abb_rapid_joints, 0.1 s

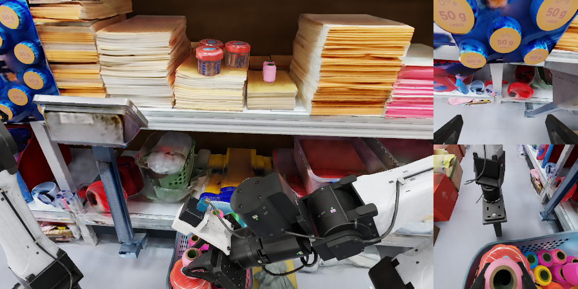R joints 91 68 39 -5 7 4, 14 55 -94, 11 83 -55, 99 -13 1, 31. L joints 64 91 94 -61 50 47, 278 577 40, 83 -4 -56, -1 -100 6, 94. Camera -246 -4 305, 84 5 -53, 5 -100 -2
T_ROB_R: MoveAbsJ [91.3,67.5,38.5,-4.9,7.4,4.3], vmax, fine, tool0;
T_ROB_R: g_MoveTo 30.7;
T_ROB_L: MoveAbsJ [63.6,91.2,93.6,-61.3,49.8,47.4], vmax, fine, tool0;
T_ROB_L: g_MoveTo 94.5;

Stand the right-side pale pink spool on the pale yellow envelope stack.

T_ROB_R: MoveAbsJ [90.2,64.1,47.3,-21.2,12.4,7.8], vmax, fine, tool0;
T_ROB_R: g_MoveTo 22.0;
T_ROB_L: g_MoveTo 94.6;
